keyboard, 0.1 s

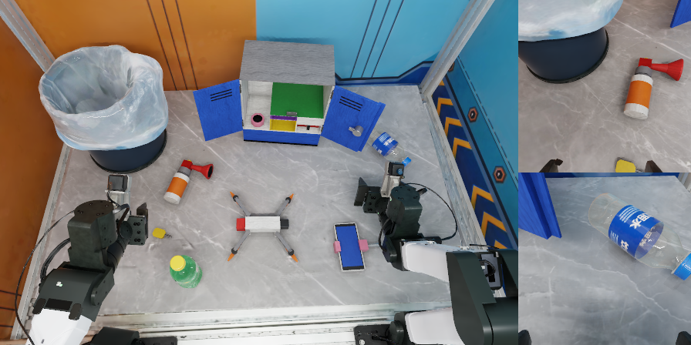R 321 796 390, 7 45 89, 100 -2 -7, 93. L -278 668 269, -7 60 80, 99 14 -2, 56. Camera 860, 0 88 47, 100 0 0

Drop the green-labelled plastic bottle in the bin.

L> d8 r5 s11 k2 e1 x1
